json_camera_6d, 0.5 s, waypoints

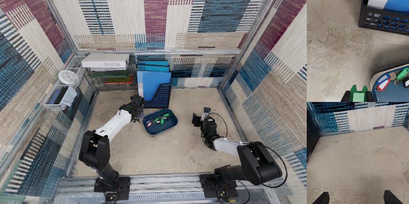R 320 91 902, 2 -54 84, 100 9 3, 71. L -113 85 894, -2 13 99, 98 -17 4, 21. Camera 892, -1 -62 -78
{"right": {"position": [0.320, 0.091, 0.902], "rotation": [0.094, -0.834, -0.544, 0.995, 0.091, 0.032], "gripper": 0.071}, "left": {"position": [-0.113, 0.085, 0.894], "rotation": [-0.177, -0.977, 0.120, 0.984, -0.174, 0.039], "gripper": 0.021}}

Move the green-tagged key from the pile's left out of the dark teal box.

{"right": {"position": [0.191, 0.097, 0.907], "rotation": [0.599, -0.786, -0.154, 0.793, 0.608, -0.022], "gripper": 0.043}, "left": {"position": [-0.263, 0.076, 0.908], "rotation": [-0.085, -0.981, 0.172, 0.994, -0.072, 0.079], "gripper": 0.000}}
